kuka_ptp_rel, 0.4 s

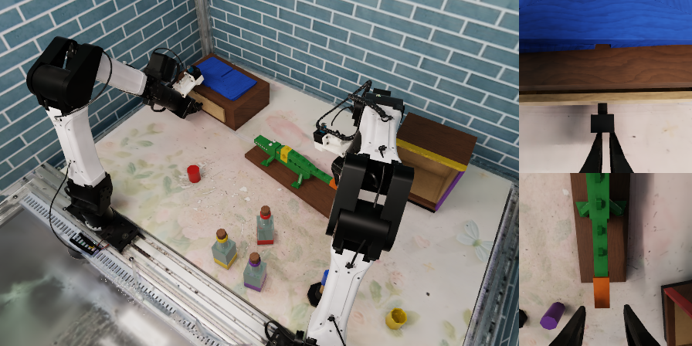R joints 16 118 104 -71 -9 -64, 390 -164 122, 2 17 -99, 99 -16 0, 39. L joints 13 102 52 -2 12 15, 425 362 55, 64 -7 -77, -12 -99 0, 8. Camera -164 -296 817, 51 35 -78, 57 -82 0

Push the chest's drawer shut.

R: GRIP(39.6)
L: PTP_REL {A1 -0.04, A2 0.11, A3 -0.03, A4 0.14, A5 -0.03, A6 -0.04}
L: GRIP(7.6)
